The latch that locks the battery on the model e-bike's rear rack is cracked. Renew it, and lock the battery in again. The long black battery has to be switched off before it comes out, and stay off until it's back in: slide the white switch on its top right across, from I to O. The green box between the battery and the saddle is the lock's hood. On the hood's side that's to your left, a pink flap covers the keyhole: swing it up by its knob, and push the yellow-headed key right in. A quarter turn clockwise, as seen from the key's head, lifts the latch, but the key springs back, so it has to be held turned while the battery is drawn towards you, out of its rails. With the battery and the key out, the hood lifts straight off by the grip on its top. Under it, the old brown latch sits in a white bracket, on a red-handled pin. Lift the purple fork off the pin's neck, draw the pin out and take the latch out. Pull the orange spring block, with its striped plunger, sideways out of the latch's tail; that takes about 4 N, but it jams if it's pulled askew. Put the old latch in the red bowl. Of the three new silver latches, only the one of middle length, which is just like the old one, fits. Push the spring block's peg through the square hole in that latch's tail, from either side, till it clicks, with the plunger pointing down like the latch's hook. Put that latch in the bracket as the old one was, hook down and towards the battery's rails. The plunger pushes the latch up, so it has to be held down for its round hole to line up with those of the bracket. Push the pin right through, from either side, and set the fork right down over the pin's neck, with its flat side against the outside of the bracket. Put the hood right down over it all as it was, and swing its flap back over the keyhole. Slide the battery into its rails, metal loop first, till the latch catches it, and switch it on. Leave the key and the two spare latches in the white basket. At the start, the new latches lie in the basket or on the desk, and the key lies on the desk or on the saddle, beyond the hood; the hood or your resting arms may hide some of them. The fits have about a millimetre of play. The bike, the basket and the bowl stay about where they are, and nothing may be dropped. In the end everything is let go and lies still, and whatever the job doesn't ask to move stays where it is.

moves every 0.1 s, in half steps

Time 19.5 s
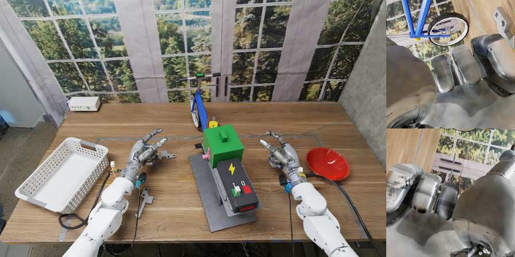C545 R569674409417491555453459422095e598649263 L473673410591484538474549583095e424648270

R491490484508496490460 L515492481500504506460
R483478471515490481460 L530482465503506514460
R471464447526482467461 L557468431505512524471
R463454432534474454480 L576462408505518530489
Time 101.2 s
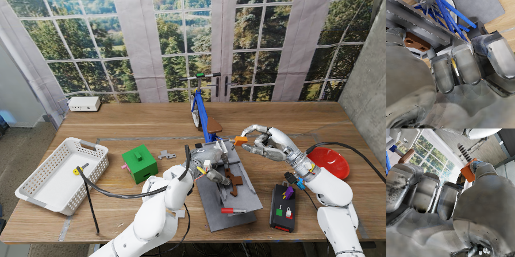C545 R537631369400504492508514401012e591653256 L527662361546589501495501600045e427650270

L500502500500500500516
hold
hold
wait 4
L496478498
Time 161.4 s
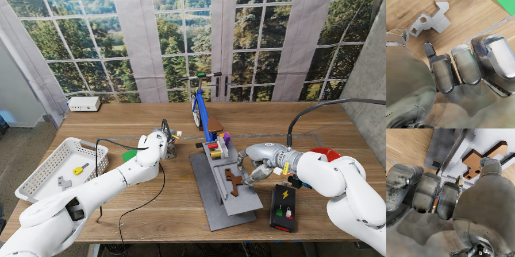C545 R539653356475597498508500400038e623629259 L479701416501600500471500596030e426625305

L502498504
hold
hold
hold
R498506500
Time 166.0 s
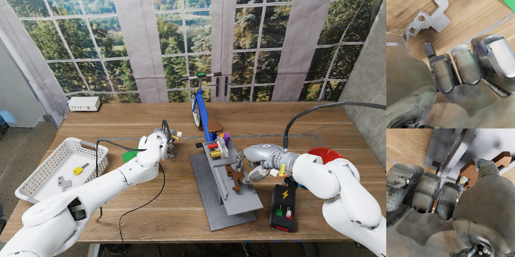C545 R537656357475597499508501400024e622630259 L479702418501600502472499596030e427626305

L500522496
L500522496
L500522494
L500518494
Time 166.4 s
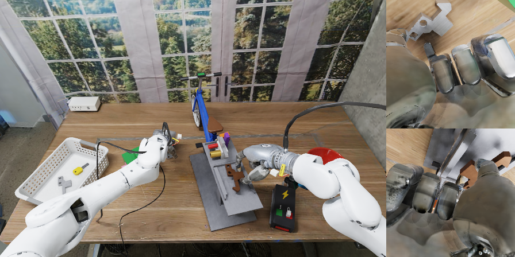C545 R537656357475597499508501400024e622630259 L479705418501600501472499596030e428626305

L500518494
L500518496
L500518496
L500518494
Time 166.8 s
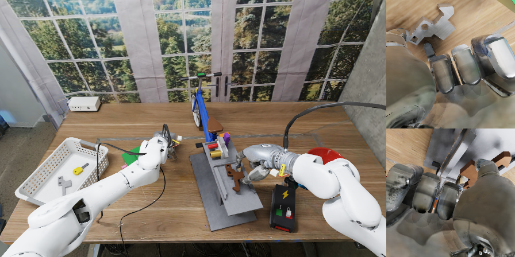C545 R537656357475597499508501400024e622630259 L479707418501600501472499596030e429627304

L500520494
L500520494
L500520494
L500500500500500500500
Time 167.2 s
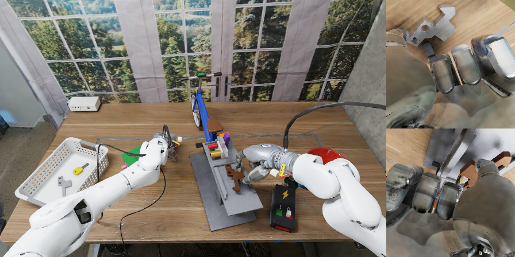C545 R537656357475597499508501400024e622630259 L479708418501600502472498596030e430628304

hold
L500504498
L498506498
L498504498
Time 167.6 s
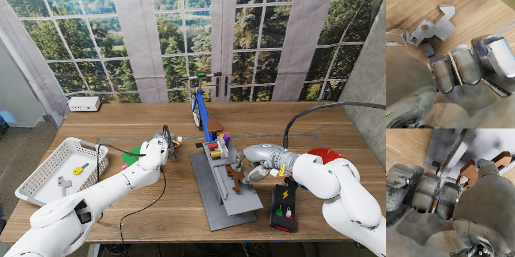C545 R537656357475597499508501400024e622630259 L479708419501600502472498596030e430628304

hold
L500502498500500500468
L500502498500500500468
L500502498500500500487
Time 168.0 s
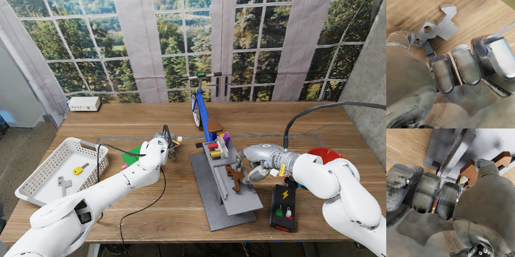C545 R537656357475597499508501400024e622630259 L479708419501600502472498596015e430627304

L500502498500500500487
L500502498500500500487
L500480498
L498458498
L498462504
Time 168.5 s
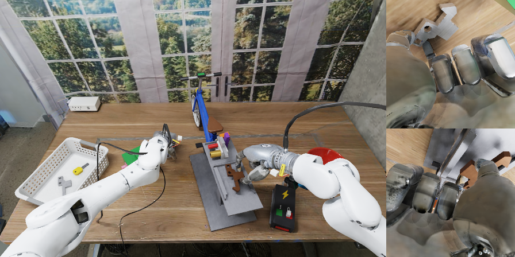C545 R537656357475597499508501400024e622630259 L479705417501600501472499596015e428627304

L500476510
L500492506
L500494504
L500494504
L500494504
L500494504
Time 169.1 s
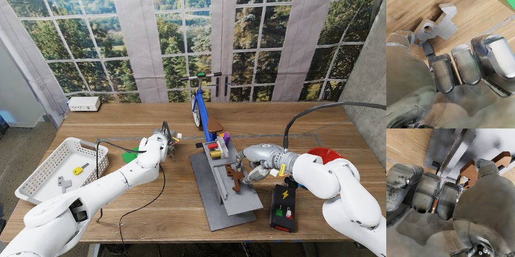C545 R537656357475597499508501400024e622630259 L479703418501600502472498596015e427626305

L500496502
hold
hold
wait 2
R514490505500498504490 L492480504496504506490
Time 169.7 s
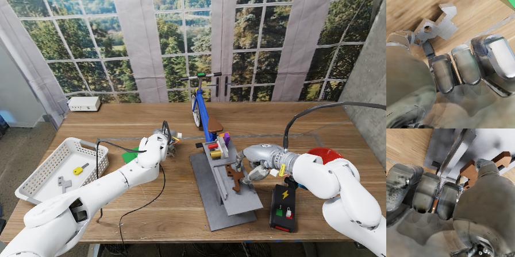C545 R537655357474597498509501400024e623629258 L479703418500600501472499596015e427625305

R528480509500496506490 L486458511493506514490
R575484524501494512490 L459426526487512529490
R608492535501492518490 L436408533482514537490
R644506547497498518490 L397408531488504533490
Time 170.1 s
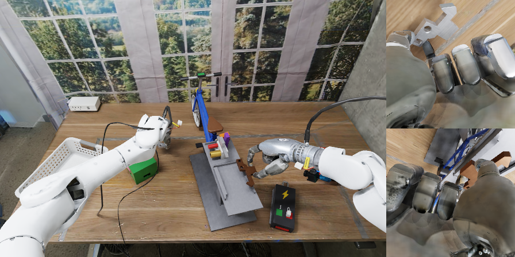C545 R550653360464593496516502401024e626626253 L470691421481598491479505598015e426615312

R653516549495500516490 L377418522493494522490
R653526551495504512490 L364450501495486512490
R647534551496508508490 L363466491496480504490
R639542549496514502490 L361478483500472498490
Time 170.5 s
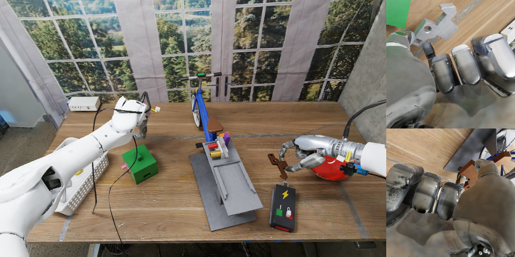C545 R578658369457590494514500401024e627624253 L444680421475596485468506595015e417607310

R632548548494518500490 L359486479504468494490
R628554548496524496490 L360500471506466492490
R626558548498528492490 L360504469508464490490
R620562544499534488490 L360510469512460489490
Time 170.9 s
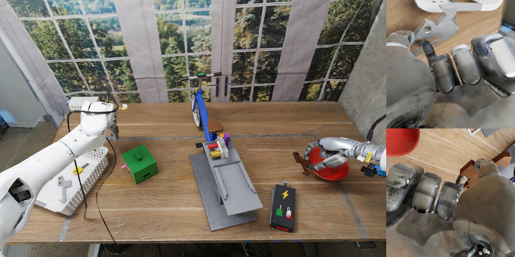C545 R604669379461592500497498400024e627623257 L417678417485598486446504584015e406607302

R618562544501538486490 L360512467514458489490
R618562542503542486490 L362518463516456489490
R620564540505546484490 L362520465518454491490
R616560537509550484490e491518488 L382524468516458493490
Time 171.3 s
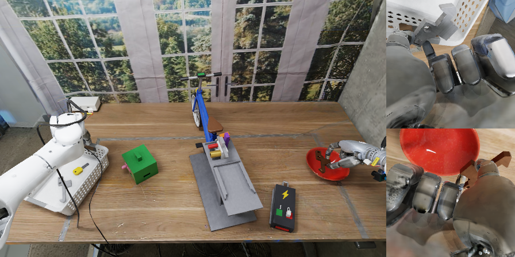C545 R629680388474595515466505406024e626626257 L391680411496600495424500565015e400610293

R610554535511550485490e486524493 L402528471514464495490
R581542524509538488490 L439562481510478498490
R557530517508528492490 L465594486504488498490
R527514511504514496490 L493618486
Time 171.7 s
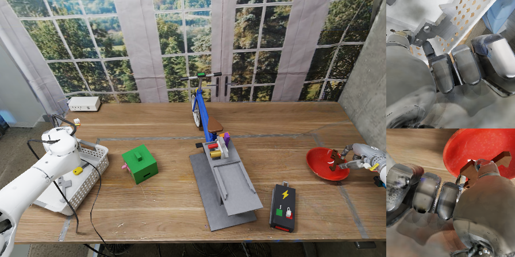C545 R644687393487596526446515417024e623629256 L379691409498600502415497553015e401616291

R508506504 L498618490
L500588492
L502564492
L500532496500500500520
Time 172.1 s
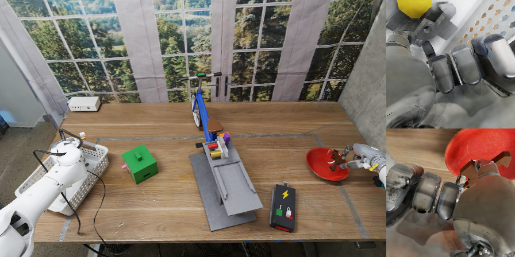C545 R645687393487596526445515418024e623630257 L379706408498600501415498553016e407622292

L500516496500500500520
L500506496500500500515
L500506496
L500506496
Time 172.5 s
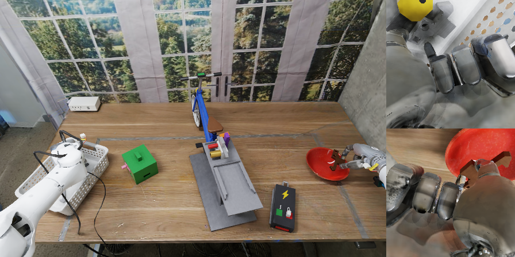C545 R645687393487596526445515418024e623630257 L379707408498600501415498553030e407622292

L500504498
hold
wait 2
L502478500
L502452500
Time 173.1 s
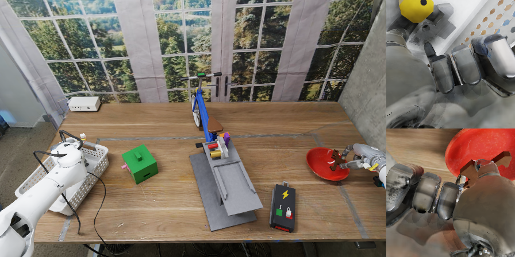C545 R645687393487596526445515418024e623630257 L380705408499600500415499553030e406621291

L498408502
L496378504
L508384508506506498524
L522408505508510494524
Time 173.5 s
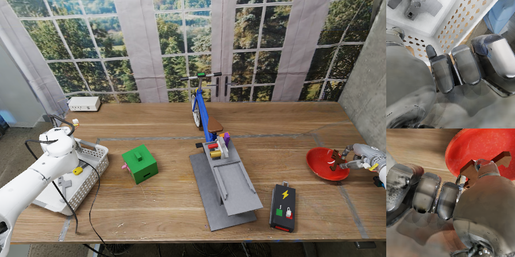C545 R645687393487596526445515418024e623630257 L381686408500600502416499555046e398614287

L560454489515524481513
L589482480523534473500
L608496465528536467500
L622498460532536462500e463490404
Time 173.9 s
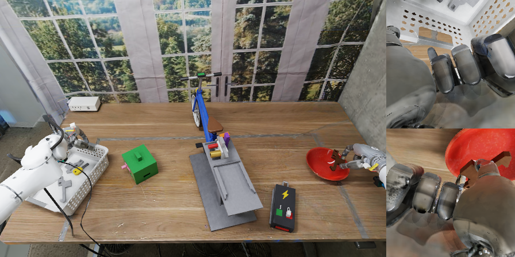C545 R645687393487596526445515418024e623630257 L401681405524595518431504572053e391612273

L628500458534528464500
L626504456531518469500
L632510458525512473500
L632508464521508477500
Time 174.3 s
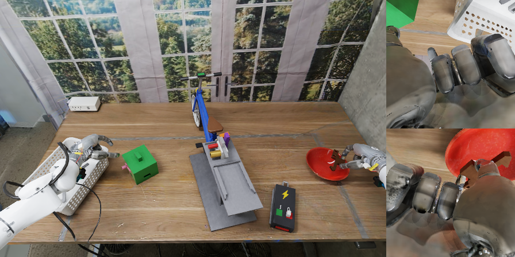C545 R645687393487596526445515418024e623630257 L426680399546582533441501580053e389616261

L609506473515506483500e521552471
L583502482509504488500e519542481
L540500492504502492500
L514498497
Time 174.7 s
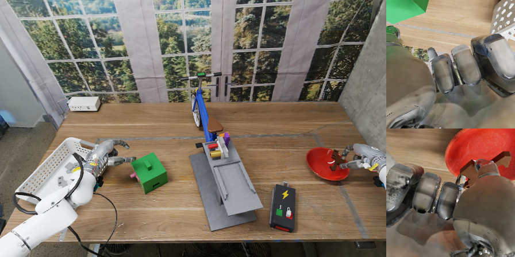C545 R645687393487596526445515418024e623630257 L440680396553576537443500582053e392622258

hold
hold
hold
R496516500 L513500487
